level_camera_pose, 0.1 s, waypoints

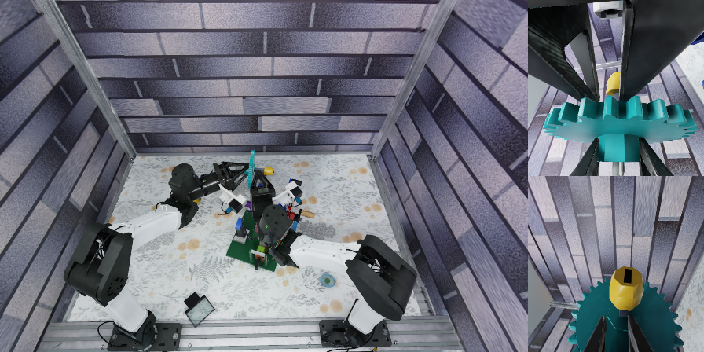R -14 596 481, -16 -14 98, -4 99 14, 22. L -57 599 511, 90 -8 42, -1 98 20, 36. Camera 903, 0 78 63, 100 0 0
R496649370484486598496599514022 L486650378590492542499598520036

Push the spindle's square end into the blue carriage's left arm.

R499650366486487598498599513021 L486648378590491542500598522000
